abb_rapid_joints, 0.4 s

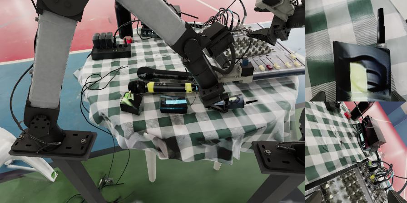R joints -11 70 40 -4 -53 -77, 334 -236 202, 63 70 -34, 67 -26 69, 78. L joints -64 120 75 -13 14 21, 176 -150 22, 0 -56 -83, -100 -1 0, 76. Camera -252 0 412, 72 11 -68, 10 -99 -5
T_ROB_R: MoveAbsJ [-10.9,70.3,39.6,-4.3,-53.4,-76.9], vmax, fine, tool0;
T_ROB_R: g_MoveTo 78.3;
T_ROB_L: MoveAbsJ [-64.4,119.8,74.6,-13.4,13.9,21.0], vmax, fine, tool0;
T_ROB_L: g_MoveTo 75.9;

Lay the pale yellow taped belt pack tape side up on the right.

T_ROB_R: MoveAbsJ [-10.9,70.3,39.6,-4.4,-53.4,-77.0], vmax, fine, tool0;
T_ROB_R: g_MoveTo 78.6;
T_ROB_L: MoveAbsJ [-64.4,119.8,74.6,-13.8,13.9,21.1], vmax, fine, tool0;
T_ROB_L: g_MoveTo 77.3;
